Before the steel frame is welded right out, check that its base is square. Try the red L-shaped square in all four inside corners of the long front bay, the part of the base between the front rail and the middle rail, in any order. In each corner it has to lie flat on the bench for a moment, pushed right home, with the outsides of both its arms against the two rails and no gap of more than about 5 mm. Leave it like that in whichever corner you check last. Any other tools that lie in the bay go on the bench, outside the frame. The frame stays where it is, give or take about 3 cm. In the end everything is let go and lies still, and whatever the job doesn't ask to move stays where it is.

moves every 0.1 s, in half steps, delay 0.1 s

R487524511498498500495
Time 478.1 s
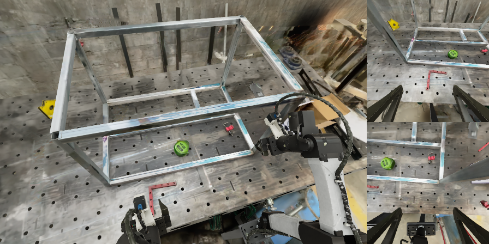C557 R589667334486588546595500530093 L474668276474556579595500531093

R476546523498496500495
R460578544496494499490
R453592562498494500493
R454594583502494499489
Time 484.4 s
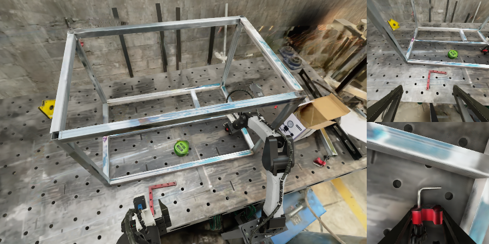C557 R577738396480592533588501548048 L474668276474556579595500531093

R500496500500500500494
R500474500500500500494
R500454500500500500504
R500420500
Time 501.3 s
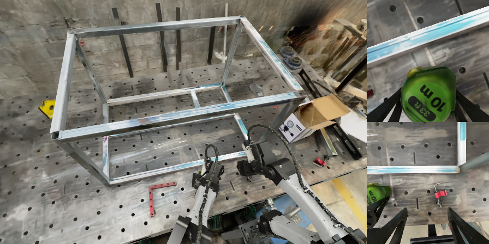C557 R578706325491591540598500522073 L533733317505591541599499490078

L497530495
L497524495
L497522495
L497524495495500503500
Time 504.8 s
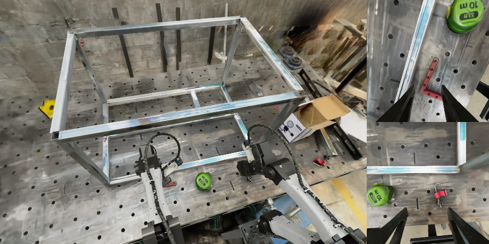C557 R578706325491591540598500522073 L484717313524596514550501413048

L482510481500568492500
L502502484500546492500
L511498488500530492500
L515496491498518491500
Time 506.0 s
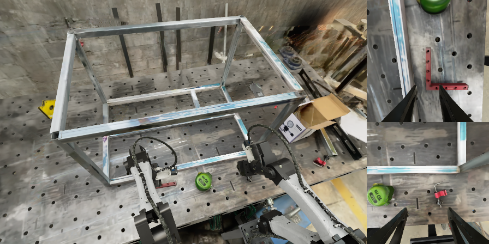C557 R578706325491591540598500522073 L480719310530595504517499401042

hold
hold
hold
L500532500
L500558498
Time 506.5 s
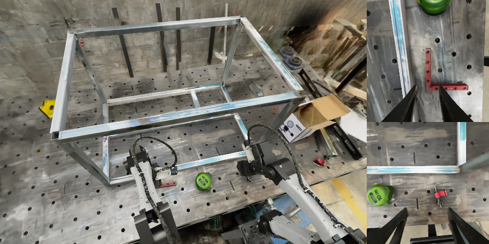C557 R578706325491591540598500522073 L480719310530595504517499401042

L501570496
L500572500
L496560507
L496552509507498504500
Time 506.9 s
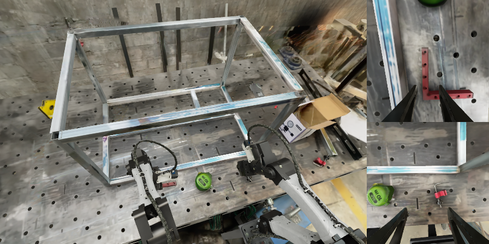C557 R578706325491591540598500522073 L481728309532595502517496401042

L496546507505498503500
L496540507
L496534507
L499530504
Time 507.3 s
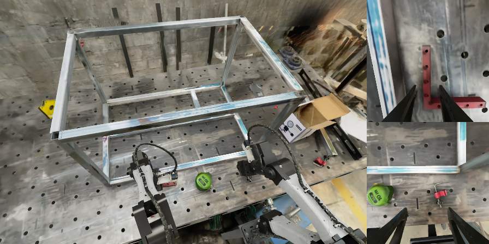C557 R578706325491591540598500522073 L480734309531595503517498401042

L500528500
L500528498
L500530498
L500526498
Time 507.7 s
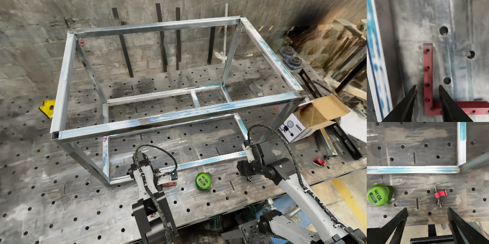C557 R578706325491591540598500522073 L480737310531595504517499401042

L500518498
L500512498
L500510498
L501510496
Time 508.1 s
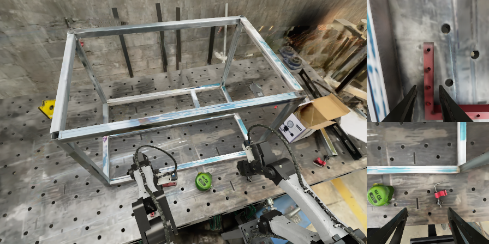C557 R578706325491591540598500522073 L480738310530595504517499401042

L501510496
L501510496
L500506498
hold
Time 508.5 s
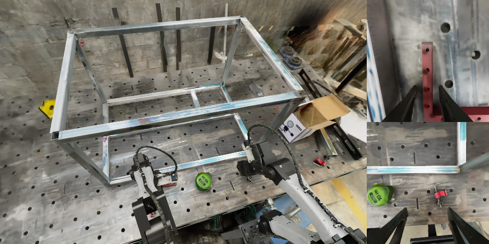C557 R578706325491591540598500522073 L480739310530595504517499401042

hold
hold
L500500500500500500460
L500500500500500500460
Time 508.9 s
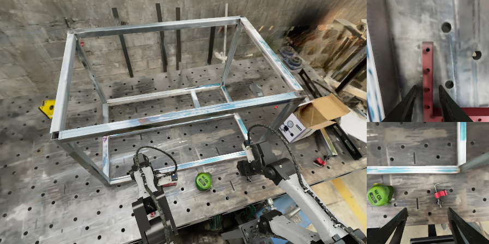C557 R578706325491591540598500522073 L480740310530595505518499402030

L500500498500500500482
L500500498500502500485
L500500498500502500485
L500500498500502500485
L500478498
L500454498
L500418498
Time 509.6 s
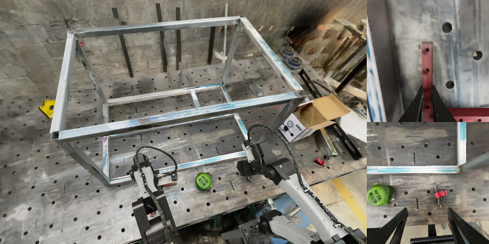C557 R578706325491591540598500522073 L480740310531595505518499402016

L498382501500500500490
L477378519503482503490
L463392526503466503490
L438430532500440500490
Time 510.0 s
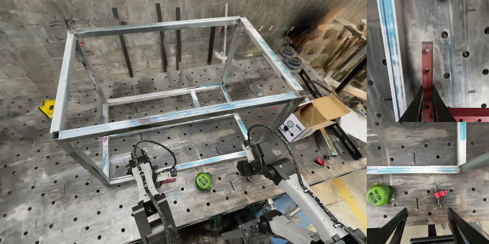C557 R578706325491591540598500522073 L479729312530595506520500402016

L420458540498420500490
L410476554499410498490
L405488567499404498490
L400490576502402500490
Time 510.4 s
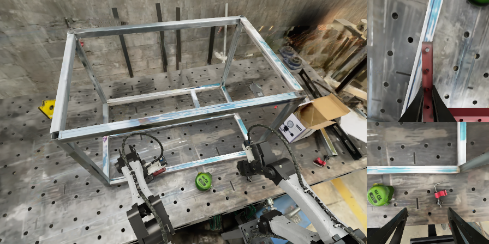C557 R578706325491591540598500522073 L467724318526595514554497416016

L395486581505400503490
L391482582507400506490
L386480583507398506490
L384480584507398506490
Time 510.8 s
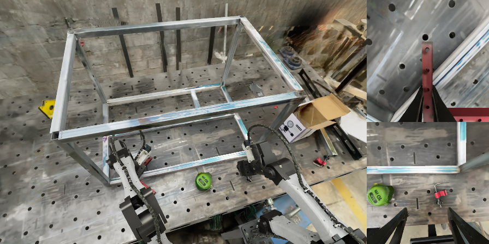C557 R578706325491591540598500522073 L454727328518596522586495449016

L382480582506396508490
L389478573506404508490
L397476565508412508490
L415472551508430508490
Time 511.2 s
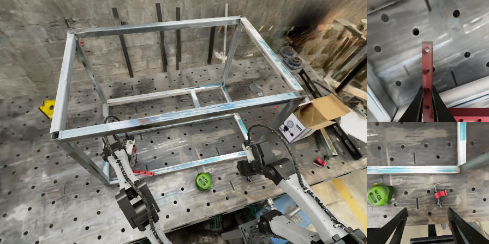C557 R578706325491591540598500522073 L440729339506597526600496493016

L433470537506444508490
L453470523506462508490
L467470514507476506490
L475470510507486506490
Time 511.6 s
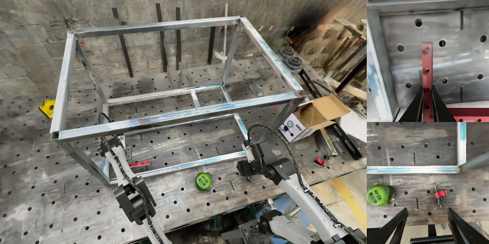C557 R578706325491591540598500522073 L433729343498597526598497518016

L477468511508492508490
L474468512508494508490
L474468514510496511490
L476470515508496508490
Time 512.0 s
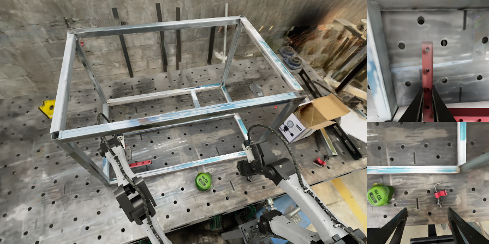C557 R578706325491591540598500522073 L432729343498597525598497521016

L483478510506498508490
L490484508505498505490
L497494503
L499496504
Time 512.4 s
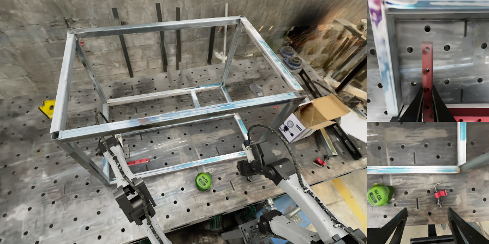C557 R578706325491591540598500522073 L430726344494596527597499523016

L499496504
L501496502
L501496502
L502496500
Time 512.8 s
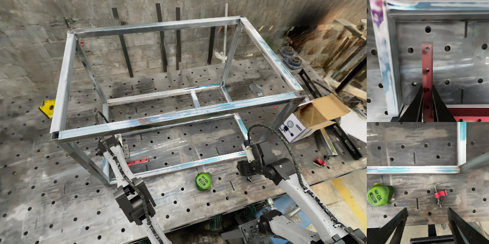C557 R578706325491591540598500522073 L429726344494596528597500523016

hold
L502498499
L502498499
L504498499
hold
L502498499
L502496500
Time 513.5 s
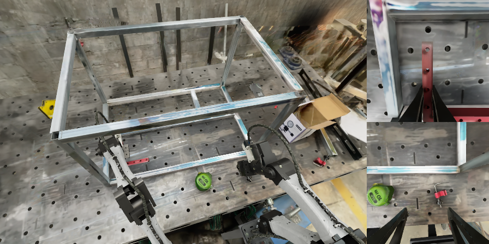C557 R578706325491591540598500522073 L429726344494596528597500523016

L502494500
L502494500
L500494500
L498516491
L496534483
L495544478
L487540484
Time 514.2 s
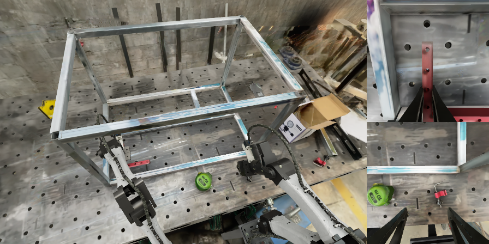C557 R578706325491591540598500522073 L431730342495596526597499523016

L481526493505500503490
L483514502507500504490
L486508505507502504490
L490508506507502504490
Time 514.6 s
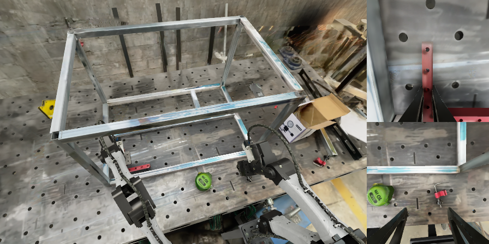C557 R578706325491591540598500522073 L430737339495597526597499524016

L491508504505502503490
L491510502
L491510502
L492510500
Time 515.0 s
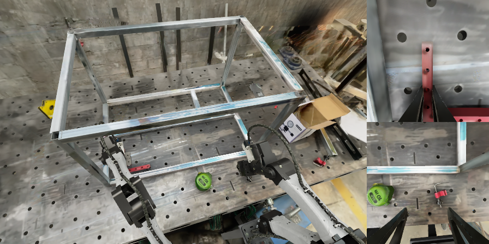C557 R578706325491591540598500522073 L430739340494596527597499524016

L494506499
L495506497
L497504495
L497504495
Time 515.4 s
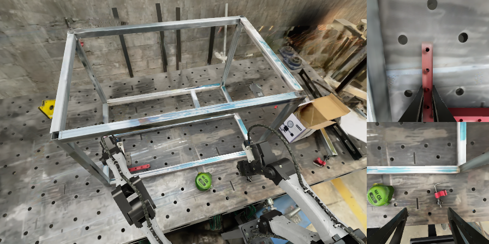C557 R578706325491591540598500522073 L429739340493596528597500524016

L497504495
L497504495
L499504496
L500504498
L502504499
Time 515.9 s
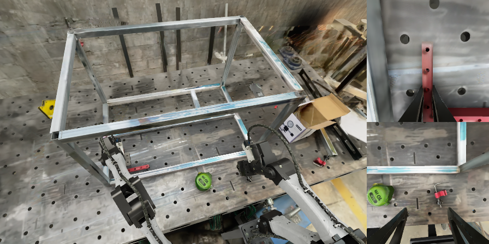C557 R578706325491591540598500522073 L428739340493596528597500524016

L504504499
L504504499
L504504499
L504504499
L502504499
L502504499
L502504499
L502504499
L502504499
hold
L502504499
hold
hold
L502504499
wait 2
L502502499498500500514
L502502499498500500513
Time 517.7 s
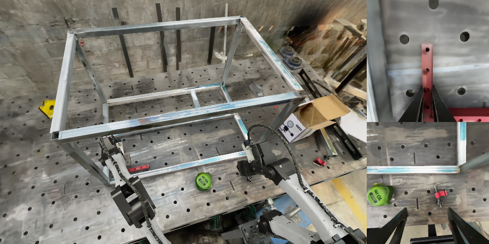C557 R578706325491591540598500522073 L428739340493596529597500524016

L500502498498500500512
hold
hold
hold
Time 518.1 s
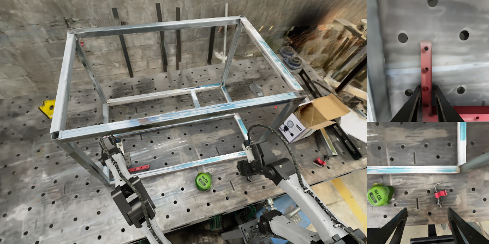C557 R578706325491591540598500522073 L429739340494596528597499524028

L498484501
L498466501
L498444501499500506500
L495424503498498510500
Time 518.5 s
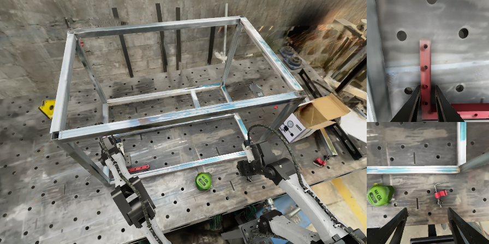C557 R578706325491591540598500522073 L429739339495596527597498524028

L498434493484496529495
L500446485472492547495
L509468480460490562492
L509484473451486570494
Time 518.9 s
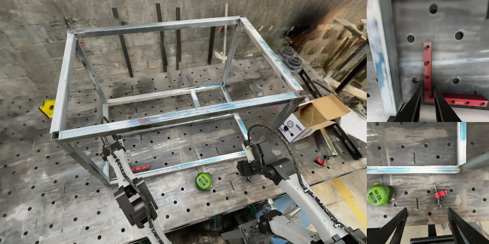C557 R578706325491591540598500522073 L430731339484597520597512523023

L497496462449482572493
L483496454451480570500
L476502457461480558500
L473510458467482547500
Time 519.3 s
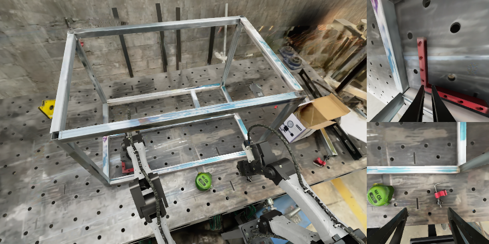C557 R578706325491591540598500522073 L436729338455589501588544518015

L473514466475486533500
L479512476484490523500
L484512482488492515500
L487514486491494512500
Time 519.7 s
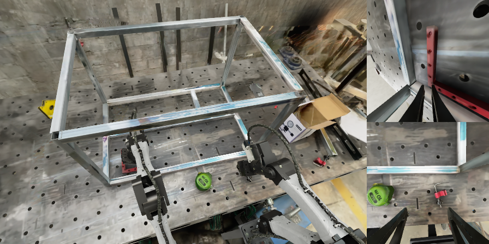C557 R578706325491591540598500522073 L433729335444582491580557518015

L489516487489494510500
L491516487492494508500
L494516490492496506500
L497506497497498505500
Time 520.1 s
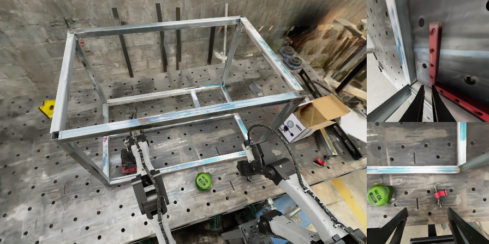C557 R578706325491591540598500522073 L432730334442580488578560519015

hold
hold
hold
hold
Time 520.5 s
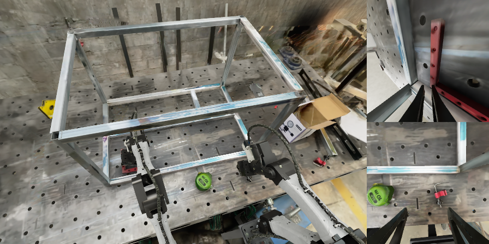C557 R578706325491591540598500522073 L431730334440579487577562519015

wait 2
L502514500
L502526500
L502538499
L502542500
L499542504
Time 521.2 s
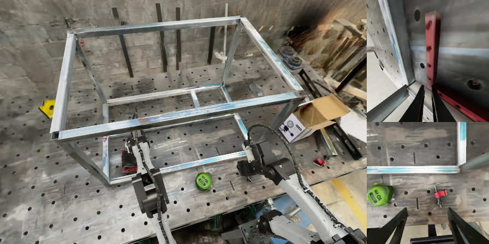C557 R578706325491591540598500522073 L432734332440579485577561517015

L498538508
L498526510
L498516508
L493516496501498496500
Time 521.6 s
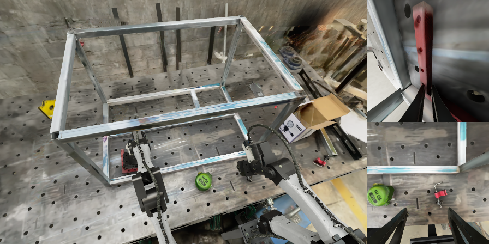C557 R578706325491591540598500522073 L432738332439578485576562517015

L487516484
L484516475
L482516466498500493500
L479516460497500489500
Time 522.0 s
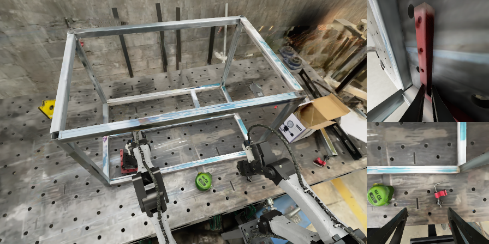C557 R578706325491591540598500522073 L430738332437576485574565517015

L478516455495500486500
L480516456496500484500
L484516457496500484500
L486516459496502484500
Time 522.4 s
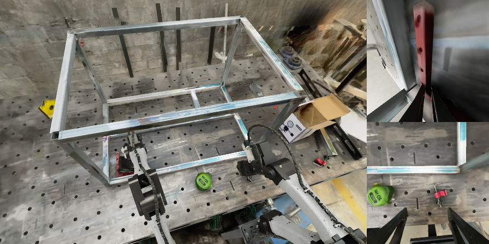C557 R578706325491591540598500522073 L426738327436575483573566517015

L484516459496502484500
L477516459496502483500
L471514458494502484500
L469514453492500483500
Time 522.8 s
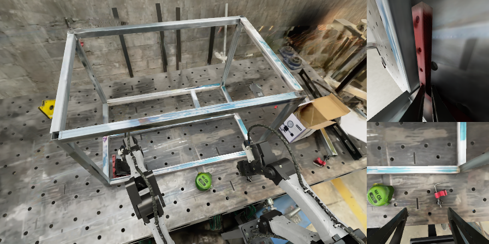C557 R578706325491591540598500522073 L421738324437575483573566517015

L470516449490500483500
L480518441485500484500
L489520435480498482500
L486520441483496487500
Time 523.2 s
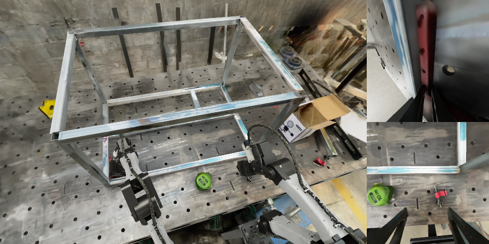C557 R578706325491591540598500522073 L417738322437576483574565518015

L479520443486494490500
L474520446487492493500
L474520448487492493500
L479520443485492492500
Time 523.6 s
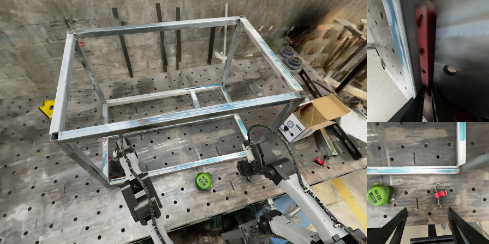C557 R578706325491591540598500522073 L417738322437576483574565517015

L486520441484494490500
L493520438480494489500
L498520435478496488500
L498520434478494488500
L498520434478494488500
L498520434478494488500
L498520434479494486500
L498520434479494486500
L498520434478496488500
L498520434478496488500
L498520434479494486500
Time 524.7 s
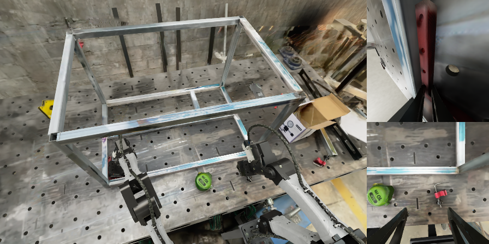C557 R578706325491591540598500522073 L416738321437576483574565517015

L498520434479494486500
L498520435479494486500
L498520435479494486500
L498520435479494486500
L498520435479494486500
L506528450486498482500
L515538465491502479500
L523542481496504476500
L530546497501506473500
L534546513502506474500
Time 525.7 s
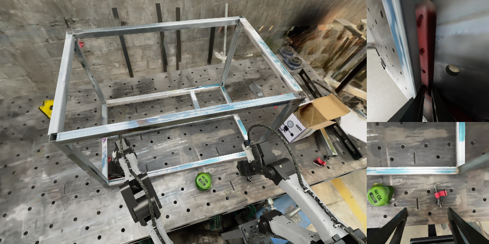C557 R578706325491591540598500522073 L416738321437576483574565517015

L538546528502508474500
L543546542504508474500
L542546546506506475500
L546548547506506475500
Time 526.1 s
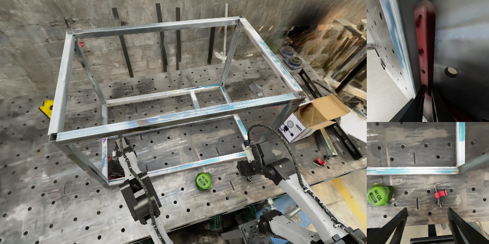C557 R578706325491591540598500522073 L417738324438577483575564517015

L541548533504506474500
L539546526504506476500
L538546520504506476500
L537546524504506476500
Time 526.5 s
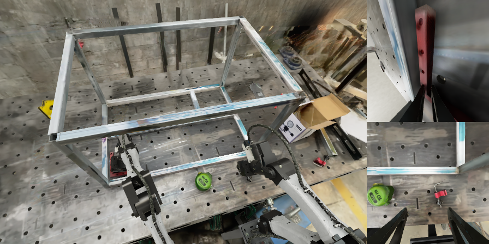C557 R578706325491591540598500522073 L418738328438577485575564517015

L540546529504506476500
L540546531504506476500
L540548529503506478500
L538548520503504478500
